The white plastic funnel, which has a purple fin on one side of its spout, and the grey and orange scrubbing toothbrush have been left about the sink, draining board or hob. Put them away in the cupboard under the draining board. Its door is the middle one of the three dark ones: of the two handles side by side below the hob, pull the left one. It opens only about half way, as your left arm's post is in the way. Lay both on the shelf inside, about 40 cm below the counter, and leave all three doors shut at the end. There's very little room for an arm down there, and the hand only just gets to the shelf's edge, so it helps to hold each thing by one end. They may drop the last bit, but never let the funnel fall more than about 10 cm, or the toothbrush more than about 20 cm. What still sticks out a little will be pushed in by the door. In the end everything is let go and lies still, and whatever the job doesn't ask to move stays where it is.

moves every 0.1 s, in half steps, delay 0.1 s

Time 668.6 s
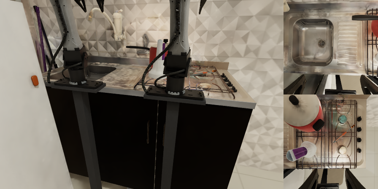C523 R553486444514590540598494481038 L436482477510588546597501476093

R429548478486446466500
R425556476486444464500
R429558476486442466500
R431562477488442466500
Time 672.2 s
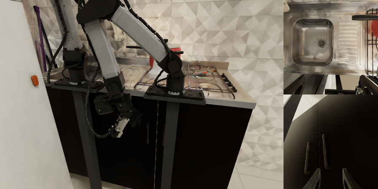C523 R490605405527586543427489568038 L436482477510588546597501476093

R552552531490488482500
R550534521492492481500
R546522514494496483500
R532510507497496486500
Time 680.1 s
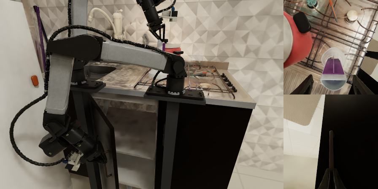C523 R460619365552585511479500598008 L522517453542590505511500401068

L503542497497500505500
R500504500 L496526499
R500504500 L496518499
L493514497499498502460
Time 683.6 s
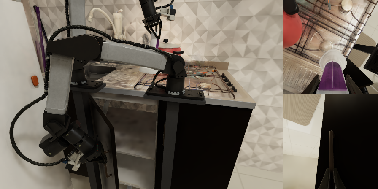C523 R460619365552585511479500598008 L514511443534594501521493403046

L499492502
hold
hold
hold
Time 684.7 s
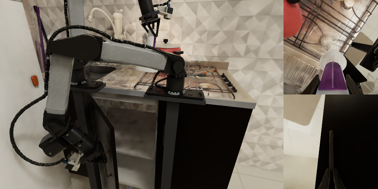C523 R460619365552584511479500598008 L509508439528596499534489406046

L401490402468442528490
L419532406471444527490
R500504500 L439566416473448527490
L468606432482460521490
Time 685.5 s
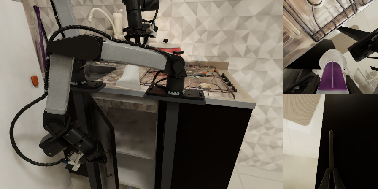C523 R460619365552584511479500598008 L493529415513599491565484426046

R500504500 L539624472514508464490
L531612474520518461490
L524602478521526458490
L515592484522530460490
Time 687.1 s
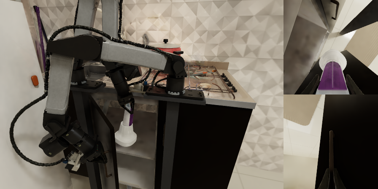C523 R460619365552584511479500598008 L485590406529595506516501401046

L503576505511514504490
L496578507510510506490
L488578509508506508490
L484580512504498507490
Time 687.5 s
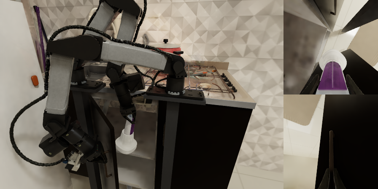C523 R460619365552584511479500598008 L487603406526596508512505401046

L483582514502492508490
R500504500 L480584521500480508490
L483584524495470505490
L481576533497456503490
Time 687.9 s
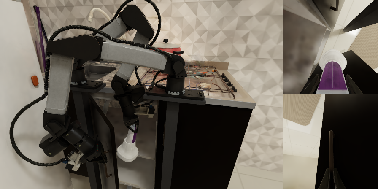C523 R460619365552584511479500598008 L490616407525597509518504402046

L478570538498448499490
L475548543505444495490
L471532552512440489490
L467514559520442487490
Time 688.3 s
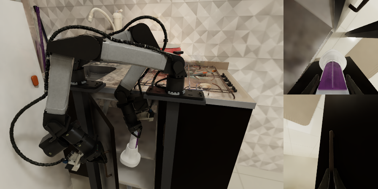C523 R460619365552584511479500598008 L491625412526596514542502409046

L468506565525444484490
L473502570529448483490
L478500571533452482490
R500504500 L489502575533454482490
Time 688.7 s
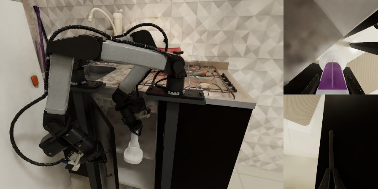C523 R460619365552584511479500598008 L491626419529591529562505422046

L498500581534454480490
R500504500 L505500583534456480490
L505502585534456480490
L499504576531462483490
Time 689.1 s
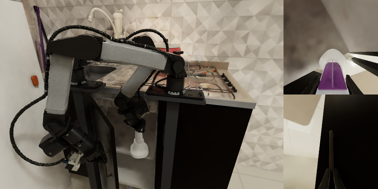C523 R460619365552584511479500598008 L497627428533583545577504437046

L488508564526468488490
L474510549519476495490
L467510536515482501490
L463506525512488506490
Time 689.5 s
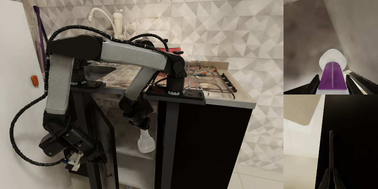C523 R460619365552584511479500598008 L502628435534576555585501447046

L459506518510492508490
L454506515510494508490
L454506515509494510490
L452506513509494510490
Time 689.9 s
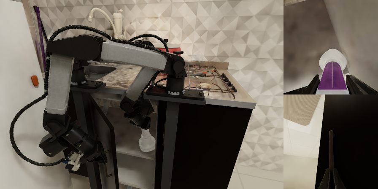C523 R460619365552584511479500598008 L503628435534575556585500448046

L454506513509494510490
L458506512506496509490
L467504508506496507490
L485500506
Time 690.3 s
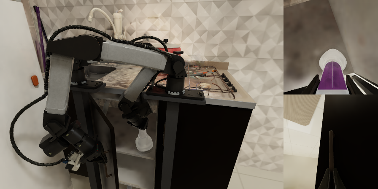C523 R460619365552584511479500598008 L497629437529575559586505450046

hold
L506498499
L505498497
R500504500 L503500497
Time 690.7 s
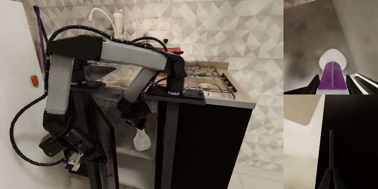C523 R460619365552584511479500598008 L496629438529574560587506451046

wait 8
L504500499498502500519
L502500500498502500519
L504500499498502500516
hold
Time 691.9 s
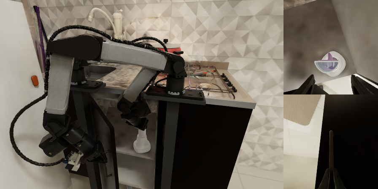C523 R460619365552584511479500598008 L497629438529574560587505451063

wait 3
L501502496
L493508487493504506500
L487512480488508509500
L469518464477512518500
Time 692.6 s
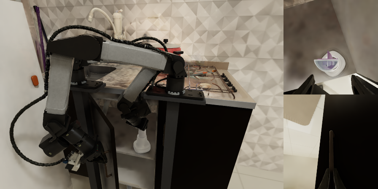C523 R460619365552584511479500598008 L497629437529576558586505450063

L453522449471518525500
L435522433463522533500
L428520420455526537500
L425510409452528540500
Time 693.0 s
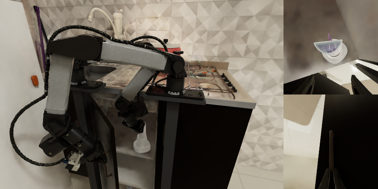C523 R460619365552584511479500598008 L488632429523587544581508442063

L424502403450530542500
L425488400448532541479
L425478400448532541479
L428464402447530537488
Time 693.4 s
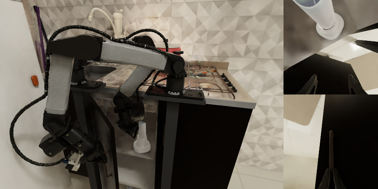C523 R460619365552584511479500598008 L480630416512597519570506428043

L434452400448530533500
L441438405449530528500
L446430410450528524500
R500504500 L453424421455526519500
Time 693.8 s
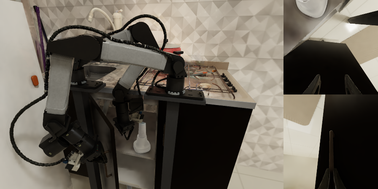C523 R461619365552584511479500598008 L475621404503600496558495419042

L455420428459524516500
L456420436462522515500
L460420444466520512500
L462422453470516511500
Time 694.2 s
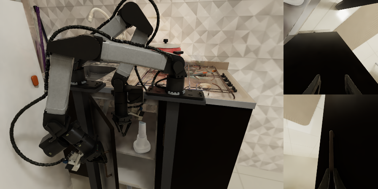C523 R461619365552584511479500598008 L474609395500598479549481415042

L462422460474514512500
L463424465478512513500
L465424471480510513500
L464424480485506514500
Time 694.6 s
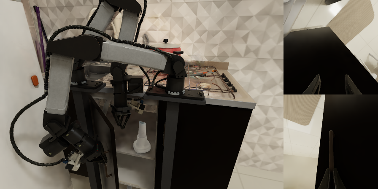C523 R461619365552584511479500598008 L474596391501595470543472414042

L463424484487504515500
L465424492491502514500
L468424495493502514500
L470426503495500514500
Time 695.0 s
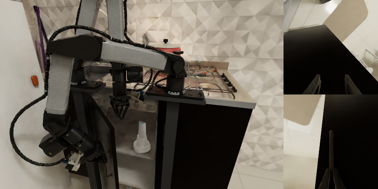C523 R461619365552584511479500598008 L474583390501594467541469414042

L471426509497498513500
L480428513498498511500
L487428515500498508500
L493430524501500506500
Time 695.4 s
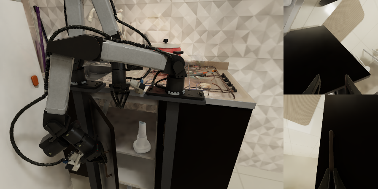C523 R461619365552584511479500598008 L475572392504594467542468415042

L497430530503500505500
L508428541507498503500
L517426547509500502500
L536422559512498499500
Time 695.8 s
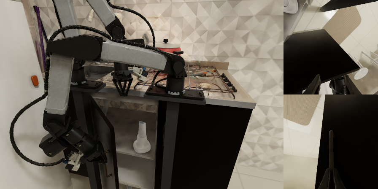C523 R461619365552584511479500598008 L480560398509595469543469415042

L550420566514498499500
L573422573516498498500
L588428578518498500500
L606448578519498502500
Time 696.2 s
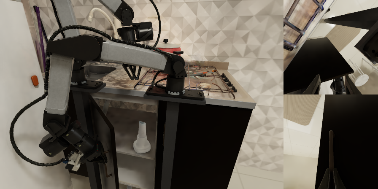C523 R461619365552584511479500598008 L494546410516596478543473414042

L617460578519500504500
R500504500 L627476577521500503500
L634486580521500503500
L634498584523500501500
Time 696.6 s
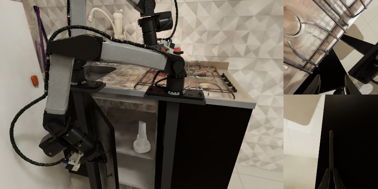C523 R461619365552584511479500598008 L517541422518598488543481412042

L633506588523500501500
L630516593525500500500
L629520597524500498500
L626526598526500496500
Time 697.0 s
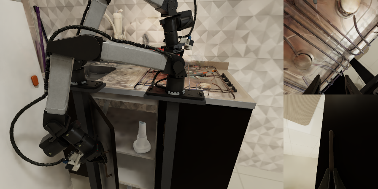C523 R461619365552584511479500598008 L542541436523597499542489410042

L624532600525500494500
L605534590521500493500
L590538580519500494500
L557534559514498497500
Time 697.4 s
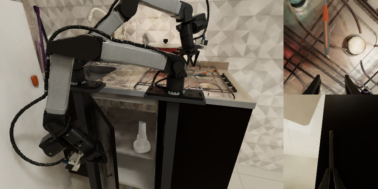C523 R461619365552584511479500598008 L563545451530595510542497409042

L539528542510498498500
L515520521
L505514513
L498514509
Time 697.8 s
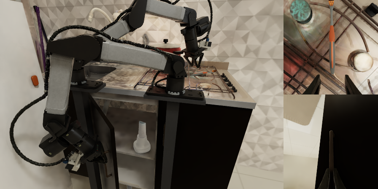C523 R461619365552584511479500598008 L568547455532594514542499409042

L498514509
L499516506
L499516506
L499514506
L499510504
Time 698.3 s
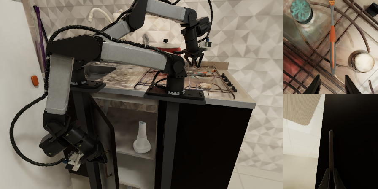C523 R461619365552584511479500598008 L568549455531594515542500409042

L499504502
hold
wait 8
L504502501500500498495
L508506500499498496495
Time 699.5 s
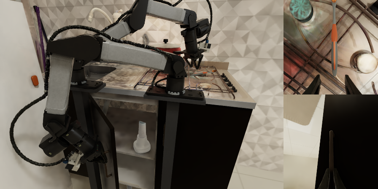C523 R461619365552584511479500598008 L568549456530594515543500410040

L510512500
L510518500
L508522498
L505528495
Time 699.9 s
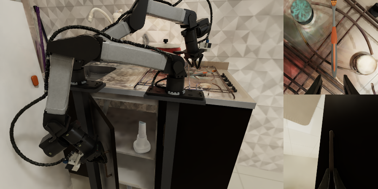C523 R461619365552584511479500598008 L569549456533593515543500410038

L503536493
L502538491
L503540493
L503540493
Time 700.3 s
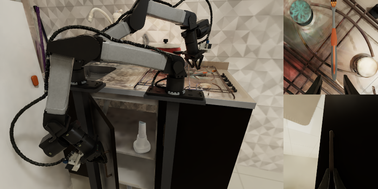C523 R461619365552584511479500598008 L569551456533593515543500410038

L501536494
L501536494
R500504500 L499538494
L499538494
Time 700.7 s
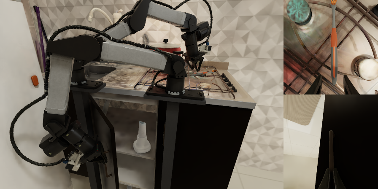C523 R461619365552584511479500598008 L570553456533593516543500410038

L497540495
L499538494
L499536494
L496536493
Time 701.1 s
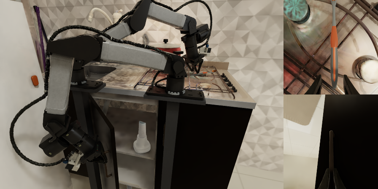C523 R461619365552584511479500598008 L570556456533593515543500410038

L494538493497498503500
L492534494
L496524493
L498520492
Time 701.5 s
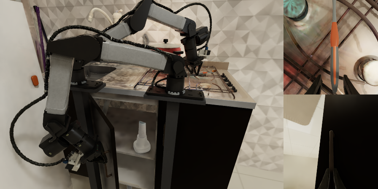C523 R461619365552584511479500598008 L569558456532594515543500410038

L498518492
L497518495
L496520493
L497516495
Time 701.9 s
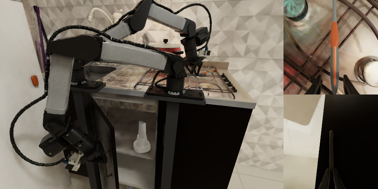C523 R461619365552584511479500598008 L569559456532593515543500410038

L497512495
L494512493
L492512494
R500504500 L500500500500500500500
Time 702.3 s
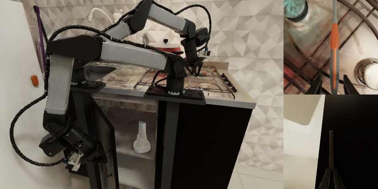C523 R461619365552584511479500598008 L570559456534593516544499410038

L500500500
hold
hold
L492498494499502504491
L487494489498502509491
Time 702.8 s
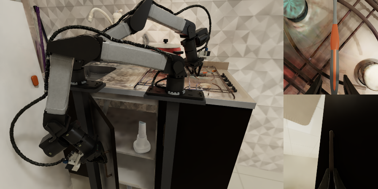C523 R461619365552584511479500598008 L570560456534593515544499410034

L488496491500502508467
L488494494500502508471
R500504500 L489498496499502506488
L490498494499502504489
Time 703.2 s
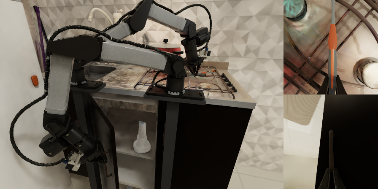C523 R461619365552584511479500598008 L570559456533593515544499410012

L493500496499502504489
L482486492499502506490
L473474488498502509490
L465444483498502509490
L454414478498502509490
L463400482499502502490
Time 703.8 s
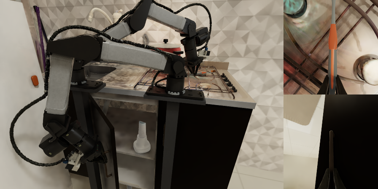C523 R461619365552584511479500598008 L566558454528595514544500410012

L481392488503502493490
L503406497505500486490
L511424502505500485490
L513440501505500486490
